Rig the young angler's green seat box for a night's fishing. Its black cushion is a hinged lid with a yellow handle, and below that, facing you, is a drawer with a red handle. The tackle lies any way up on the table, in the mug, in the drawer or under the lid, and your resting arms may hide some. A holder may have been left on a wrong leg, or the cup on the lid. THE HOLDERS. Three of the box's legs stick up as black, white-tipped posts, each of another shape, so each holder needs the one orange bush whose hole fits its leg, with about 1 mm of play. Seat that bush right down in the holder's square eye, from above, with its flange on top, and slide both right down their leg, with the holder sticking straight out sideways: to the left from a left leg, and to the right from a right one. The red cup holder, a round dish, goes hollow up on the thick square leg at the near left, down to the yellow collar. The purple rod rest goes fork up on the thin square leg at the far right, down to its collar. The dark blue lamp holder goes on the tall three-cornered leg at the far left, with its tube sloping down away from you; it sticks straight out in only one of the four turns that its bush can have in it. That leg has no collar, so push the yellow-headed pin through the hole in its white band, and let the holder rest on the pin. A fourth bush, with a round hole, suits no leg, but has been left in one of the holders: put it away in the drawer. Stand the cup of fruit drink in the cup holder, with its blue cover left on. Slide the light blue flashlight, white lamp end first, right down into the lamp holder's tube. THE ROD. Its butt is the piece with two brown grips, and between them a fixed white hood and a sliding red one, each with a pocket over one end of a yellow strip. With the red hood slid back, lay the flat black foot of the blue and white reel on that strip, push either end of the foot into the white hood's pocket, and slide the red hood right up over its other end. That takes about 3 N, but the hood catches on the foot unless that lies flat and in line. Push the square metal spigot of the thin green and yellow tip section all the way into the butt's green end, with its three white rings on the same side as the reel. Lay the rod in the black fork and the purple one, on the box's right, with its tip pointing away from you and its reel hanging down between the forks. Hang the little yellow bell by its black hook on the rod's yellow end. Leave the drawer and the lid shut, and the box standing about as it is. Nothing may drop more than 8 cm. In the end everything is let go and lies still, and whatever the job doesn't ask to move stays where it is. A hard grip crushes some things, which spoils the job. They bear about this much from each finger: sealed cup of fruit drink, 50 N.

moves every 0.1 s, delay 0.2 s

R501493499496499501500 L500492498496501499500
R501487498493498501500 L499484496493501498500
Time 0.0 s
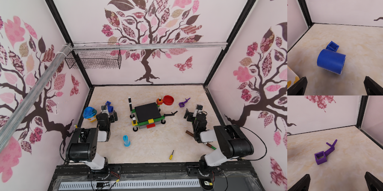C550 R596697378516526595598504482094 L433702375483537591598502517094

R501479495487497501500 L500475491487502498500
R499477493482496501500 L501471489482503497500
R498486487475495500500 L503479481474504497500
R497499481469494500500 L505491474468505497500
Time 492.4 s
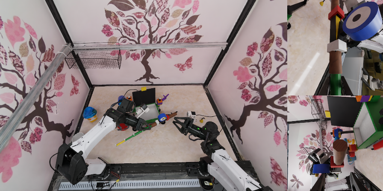C550 R547666339416502554500600495044 L510665324585551487535427442015

R498502498
R498502499
R499502499
R500502500
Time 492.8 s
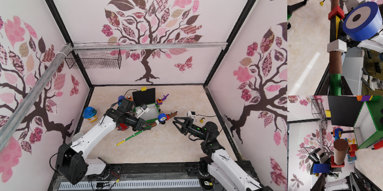C550 R547666339415502553499600495044 L510665324585551487535427442015

hold
R500502500
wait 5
R506498495502500498536
R511496490505501495536
R506492488507502489519
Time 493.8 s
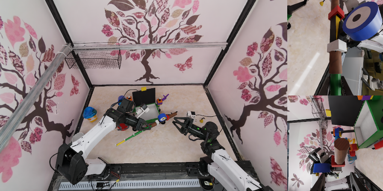C550 R546666339415502553499600495052 L510665324585551487535427442015

R497490488509502485500
R492488491509503480500
R493489494510506477500
R497492496511509475500
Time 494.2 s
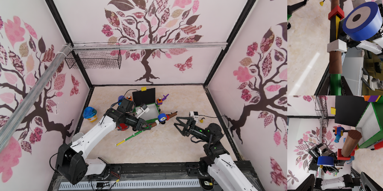C550 R547661334415503553506600505079 L510665324585551487535427442015

R500493498512510474500
R501498501511511473500
R501501503510511472500
R501502503511512471500
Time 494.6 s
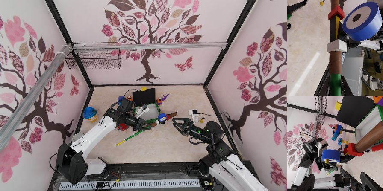C550 R543655331418513555526595517079 L510665324585551487535427442015

R502500503512512471500
R505497503515513472500
R507493504516513473500
R508494504516513474500
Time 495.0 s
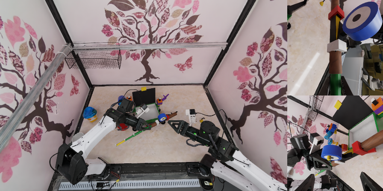C550 R539654328424526560548584526079 L510665324585551487535427442015

R508493504516513474500
R509494504517513475500
R509493503517513475500
R509493503517512475500
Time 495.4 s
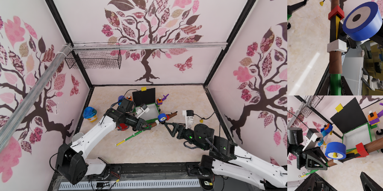C550 R536652326434533567567566534079 L510665324585551487535427442015

R508492503518512475500
R508492503518512475500
R508493502518512475500
R508492501518511475500
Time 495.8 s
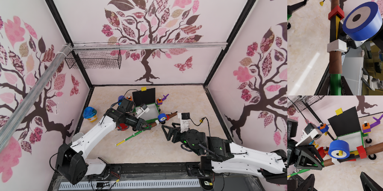C550 R533652324445536576582543539079 L510665324585551487535427442015

R509491501518511476500
R508491503517510478500
R507493506516510479500
R507493510512508486500
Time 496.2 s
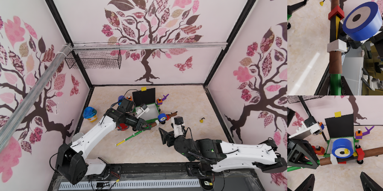C550 R531652322458535584591517539079 L510665324585551487535427442015

R507492511508506493500
R506491512505505498500
R504492512504504501500
R503494512503504501500
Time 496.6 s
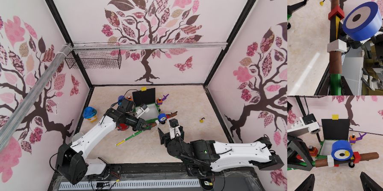C550 R530653324465532588593502536079 L510665324585551487535427442015

R502497510502503501500
R502499507
R502502505
R502502503
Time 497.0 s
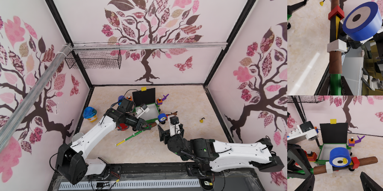C550 R530650327467529590594504533079 L510665324585551487535427442015

R503503502
R503503502500500497500
R503503502500501497500
R503503502
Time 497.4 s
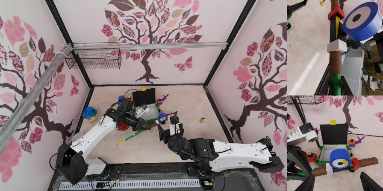C550 R530650327467529590594505533079 L510665324585551487535427442015

R502503501
R502503501
R502503500
R502502500
hold
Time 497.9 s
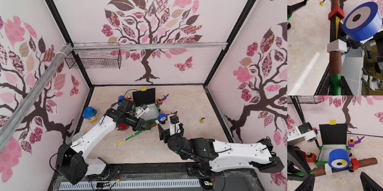C550 R531650327468529590594504533079 L510665324585551487535427442015

hold
hold
hold
hold
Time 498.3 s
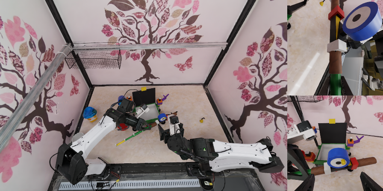C550 R531651327468530590594503533079 L510665324585551487535427442015

R498502509501500501494
R496504516501500501494
R494504517
R489500514501497504500
R487498510501495505500
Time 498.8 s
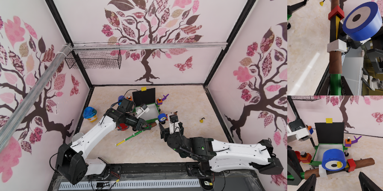C550 R532653331471530591595500530074 L510665324585551487535427442015

R488498509500496504500
R488497508500496504500
R489496507500496504500
R490496507501496504500
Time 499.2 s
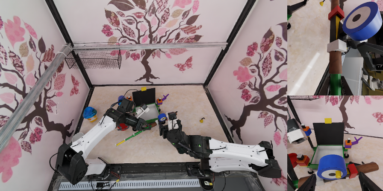C550 R531655335471530591595501530074 L510665324585551487535427442015

R490496507501497504500
R490497506501497504500
R491496504500497504500
R492495501500497504500
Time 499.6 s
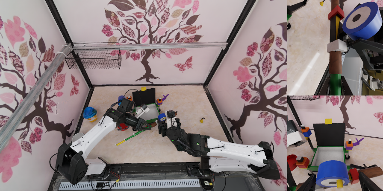C550 R530655338470530591595501531074 L510665324585551487535427442015

R493495500500497503500
R494495500501498503500
R494494500501498503500
R495494500501498504500
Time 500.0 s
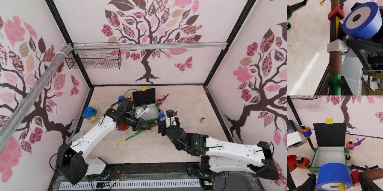C550 R529655338470530590595501531074 L510665324585551487535427442015

R495495499501498503500
R497496499
R499498500
hold
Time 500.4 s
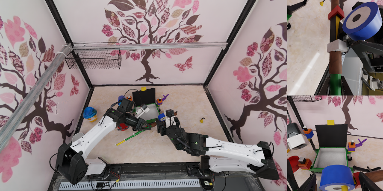C550 R528654338468529590594503533074 L510665324585551487535427442015

hold
hold
hold
R501501500499500500460
